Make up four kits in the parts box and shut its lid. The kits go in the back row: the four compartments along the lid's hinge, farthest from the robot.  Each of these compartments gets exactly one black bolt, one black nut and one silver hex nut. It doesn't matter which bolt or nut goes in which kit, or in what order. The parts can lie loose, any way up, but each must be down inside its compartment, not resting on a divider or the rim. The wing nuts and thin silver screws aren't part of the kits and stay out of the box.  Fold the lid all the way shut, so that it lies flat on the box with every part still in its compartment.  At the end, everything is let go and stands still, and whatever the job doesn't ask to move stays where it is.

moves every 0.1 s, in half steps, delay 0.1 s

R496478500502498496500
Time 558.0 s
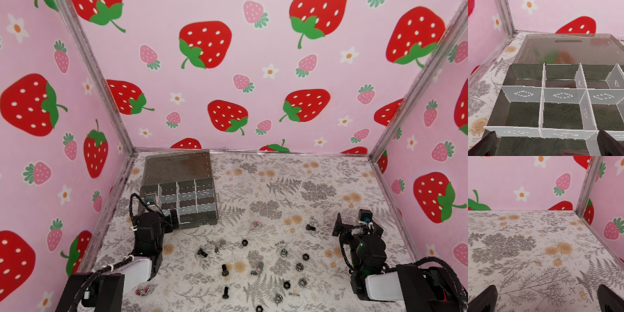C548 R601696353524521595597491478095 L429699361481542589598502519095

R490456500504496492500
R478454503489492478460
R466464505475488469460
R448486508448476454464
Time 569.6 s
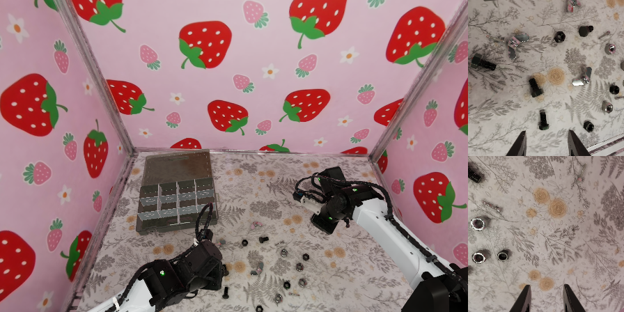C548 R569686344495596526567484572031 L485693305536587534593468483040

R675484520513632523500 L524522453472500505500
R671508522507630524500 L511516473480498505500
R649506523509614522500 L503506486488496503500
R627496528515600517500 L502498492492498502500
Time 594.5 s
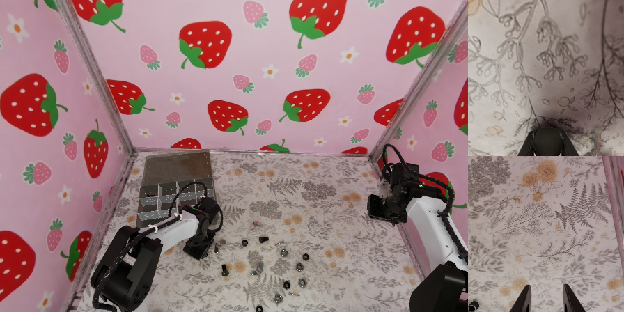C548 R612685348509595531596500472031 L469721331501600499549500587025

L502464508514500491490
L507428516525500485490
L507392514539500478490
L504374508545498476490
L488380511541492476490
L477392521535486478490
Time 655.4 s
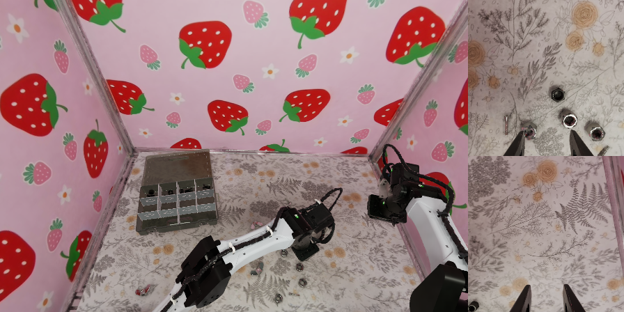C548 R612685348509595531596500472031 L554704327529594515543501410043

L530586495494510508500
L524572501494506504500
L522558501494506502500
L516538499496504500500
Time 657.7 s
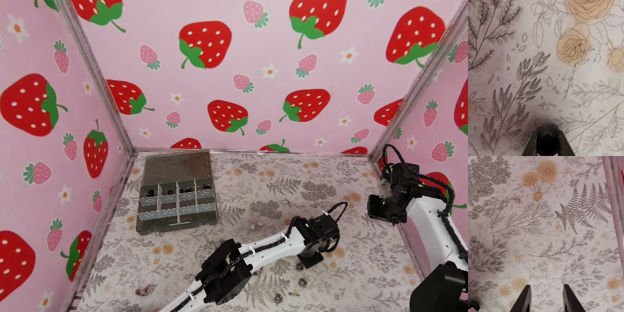C548 R612685348509595531596500472031 L560721327525596510539499408020

L494502498500500502481
L494502498500500502481
L500450502504500494490
L504398504509500484490
L493378512509496480490
L481360523511492477490
L454368544509480478490
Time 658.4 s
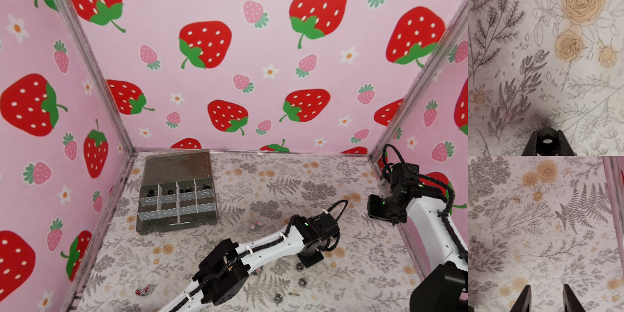C548 R612685348509595531596500472031 L559715326527596511539500408020

L427392565505470482490
L390426593499456486490
L375446612497446488490
L367450618495440486490
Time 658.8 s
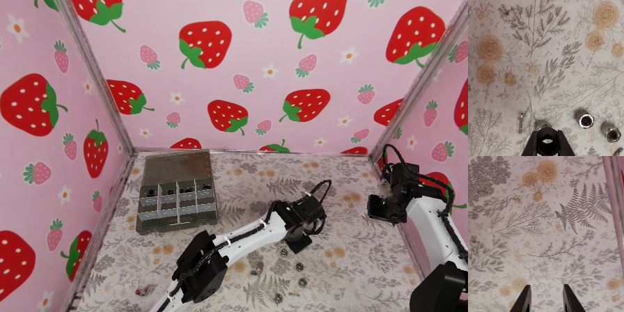C548 R612685348509595531596500472031 L546703336529594516551499414020

L369446616497438484490
L369442612497438482490
L369438610499438482490
L369472608493436486490
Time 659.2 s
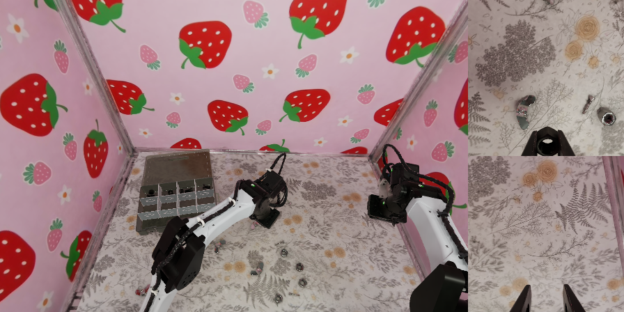C548 R612685348509595531596500472031 L522700355525595521576494435020

L364510604486436493490
L364508600486436493490
L364498602488436491490
L364482604491438488490
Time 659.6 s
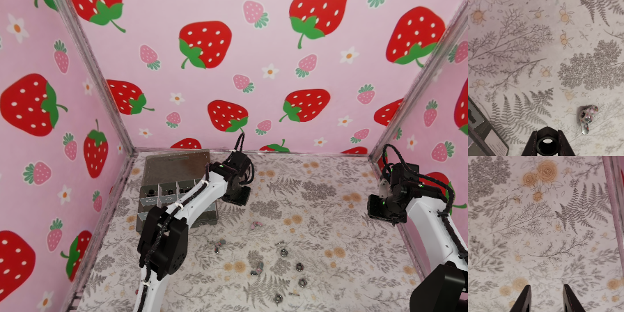C548 R612685348509595531596500472031 L499700373520595524593490465020

L364468604495438488490
L378474593495444488490
L389488577492450490490
L418516550488462493490
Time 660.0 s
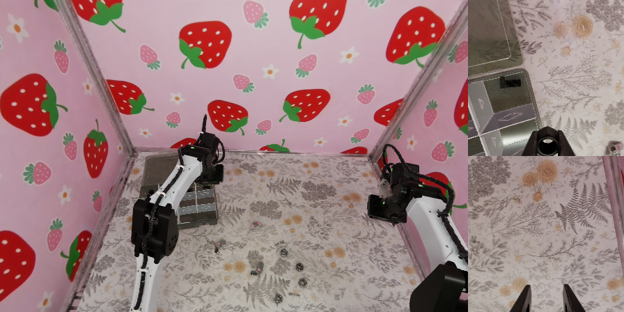C548 R612685348509595531596500472031 L476696392516594530599484496020

L439534533484472495490
L470560509480482497490
L490572500480490499490
L500574492480494499490
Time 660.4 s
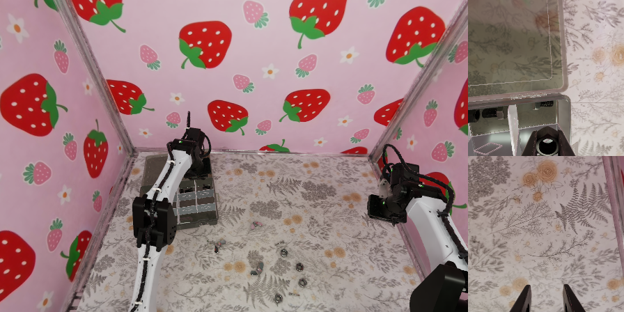C548 R612685348509595531596500472031 L466702399513596527598483511020

L500568494484496501490
L500544500490496500490
L500526502494496500490
L500508504
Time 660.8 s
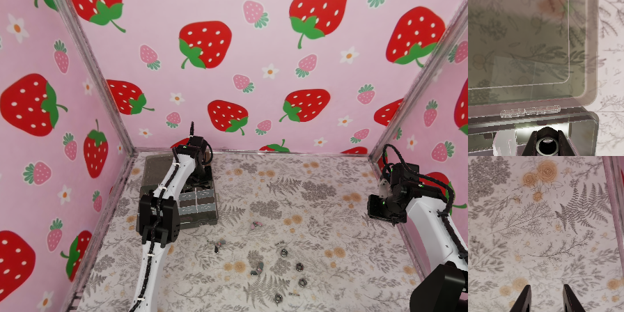C548 R612685348509595531596500472031 L466714397512598517598486513020

hold
hold
hold
L500498500498496498514
L500498500498498498507
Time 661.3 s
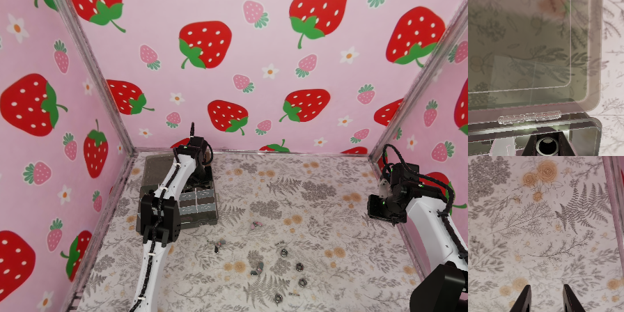C548 R612685348509595531596500472031 L466714398512598517598486513020

L500500500500498498506
L500502496
L500504496
hold
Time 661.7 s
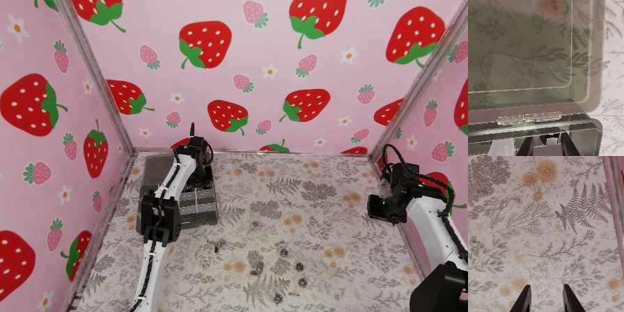C548 R612685348509595531596500472031 L466715397512598516598486514027

L500492504
L500440508514500497500
L500386510526500495500
L502350508532500495500
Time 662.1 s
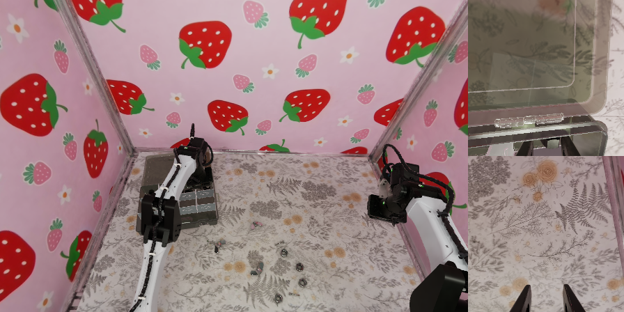C548 R612685348509595531596500472031 L466715397512598516598486515027

L502328508538500492500
L514350489534504495500
L520392463522508497500
L545444430512518501500
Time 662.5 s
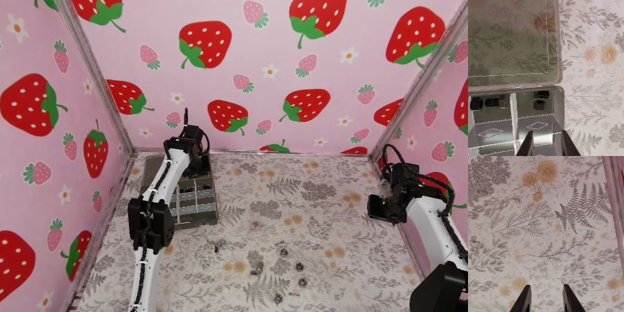C548 R612685348509595531596500472031 L466693396515594530597480512027

L568472411508526506500
L589490386506536510514
L599490378510542510514
L600492371512546509508
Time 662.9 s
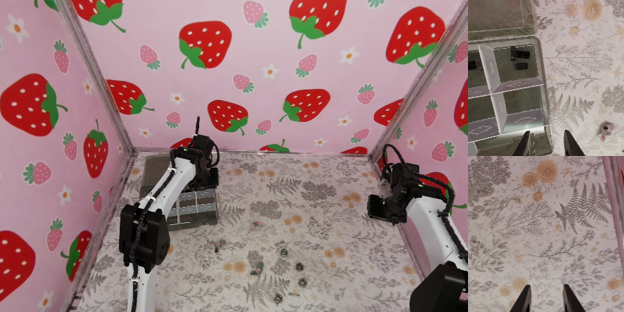C548 R612685348509595531596500472031 L477692377517595524598482499036

L596492372512548509500
L595492376512550509500
L595498374512552509500
L594500370510556510500
